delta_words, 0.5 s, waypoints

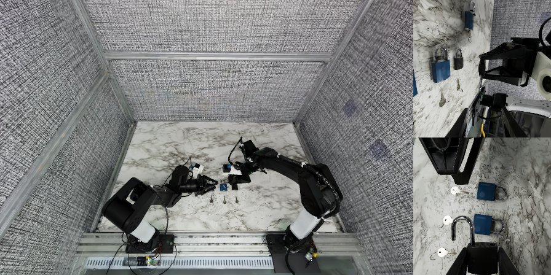R 130 805 386, -58 81 -11, -14 4 99, 33. L 41 783 349, 95 27 16, 26 -96 7, 38. Camera 887, 0 77 64, 100 -1 0

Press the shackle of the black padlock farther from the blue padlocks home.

R left 4 up 12 near 6 ccw 2 tipleft 2 close 33 L right 18 up 4 away 8 ccw 1 tipright 1 close 1
